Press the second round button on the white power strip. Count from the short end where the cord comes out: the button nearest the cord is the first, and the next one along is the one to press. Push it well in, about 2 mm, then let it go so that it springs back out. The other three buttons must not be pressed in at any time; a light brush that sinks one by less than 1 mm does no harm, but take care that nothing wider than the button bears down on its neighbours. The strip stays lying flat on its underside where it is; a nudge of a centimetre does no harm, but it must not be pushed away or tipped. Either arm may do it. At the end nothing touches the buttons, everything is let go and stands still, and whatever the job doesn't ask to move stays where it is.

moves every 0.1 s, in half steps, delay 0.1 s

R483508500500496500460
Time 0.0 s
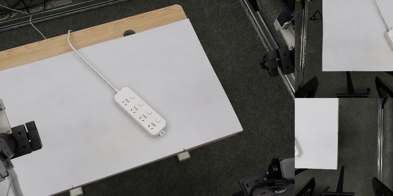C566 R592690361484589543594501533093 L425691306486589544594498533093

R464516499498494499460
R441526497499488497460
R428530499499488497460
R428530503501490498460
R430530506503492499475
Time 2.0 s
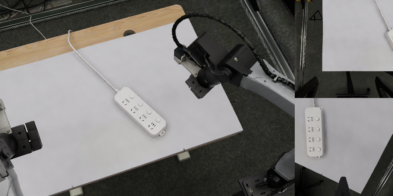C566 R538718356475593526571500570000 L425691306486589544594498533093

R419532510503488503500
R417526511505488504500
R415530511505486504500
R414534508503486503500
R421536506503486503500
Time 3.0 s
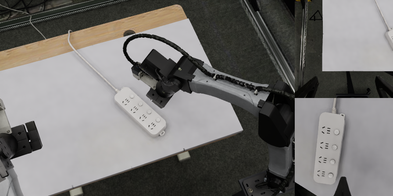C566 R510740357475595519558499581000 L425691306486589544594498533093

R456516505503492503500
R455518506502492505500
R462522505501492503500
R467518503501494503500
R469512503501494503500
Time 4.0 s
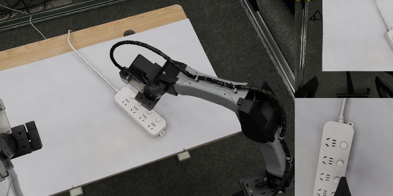C566 R502747358474595518555499584000 L425691306486589544594498533093

R481502499501494503500
R483498500
R485498501
R485500499
R485502499
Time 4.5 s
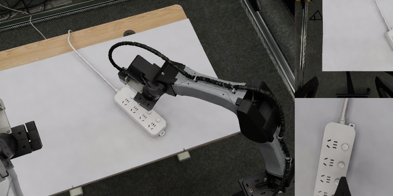C566 R501747358474595518554499584000 L425691306486589544594498533093

R488502498
R493502497
R496500499
hold
hold
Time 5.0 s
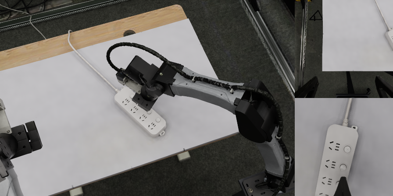C566 R499748358473595518552499585000 L425691306486589544594498533093

hold
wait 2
R495516502499502497500
R490532505497500497500
R492538505496500494500
R497540501496500494500
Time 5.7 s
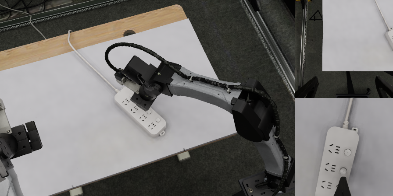C566 R498750358474595517552499585000 L425691306486589544594498533093

R500528500496500494500
R501518498
R501512498
R505512498499502497500
R505512498
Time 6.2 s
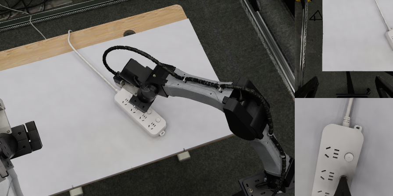C566 R497755359476596515552499585000 L425691306486589544594498533093

R508516496498500495500
R511524493496500492500
R514530492495502492500
R522536487492500486500
R530550482489500483500
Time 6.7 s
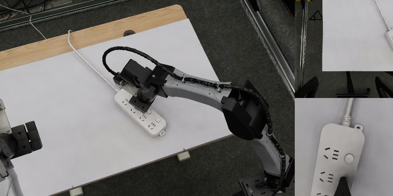C566 R497756359477596515552499585000 L425691306486589544594498533093

R539560476487502478500
R547570471485500473500
R551572468483500472500
R555576467482500470500
R555574467483500470500
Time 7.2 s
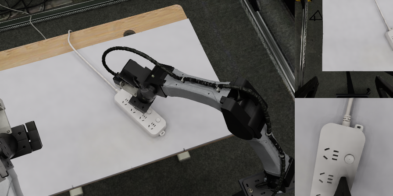C566 R497757359477596515552499585000 L425691306486589544594498533093

R552574468483500472500
R536550477490500481500
R519524488495502492500
R512496492498502495500
R506470496500502500500
R511442493
R519418490
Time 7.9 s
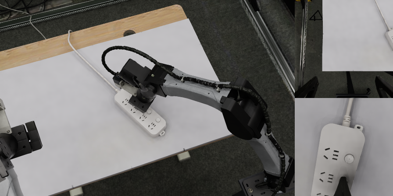C566 R497756359477596515552499585000 L425691306486589544594498533093

R528404483499502497540
R536390479500500500540
R536396477500500500540
R536408479500502500540
R528436483500502500540
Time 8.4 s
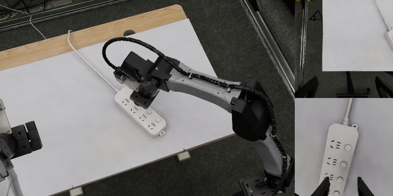C566 R499744357478596514552499585056 L425691306486589544594498533093

R525458486501502498527
R519470488500500500511
R519472490
R516470491
R516470491
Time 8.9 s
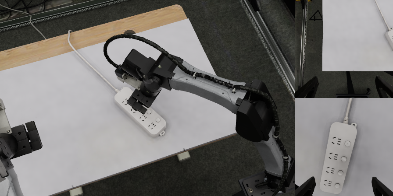C566 R501741356478597514552499585093 L425691306486589544594498533093

R514474492
R510488495
R508502496
R505512498
R503510499
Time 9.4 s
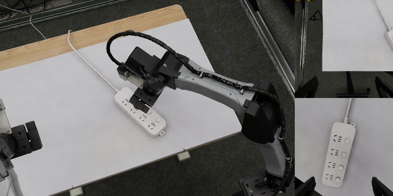C566 R502736355477596515552499585093 L425691306486589544594498533093

R500506500
R499504502
R499504502
R499504502
R499504502
R499504502
R499504502
R499504502
R499504502
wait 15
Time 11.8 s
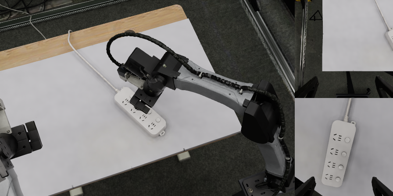C566 R502737355477596514552499585093 L425691306486589544594498533093

done
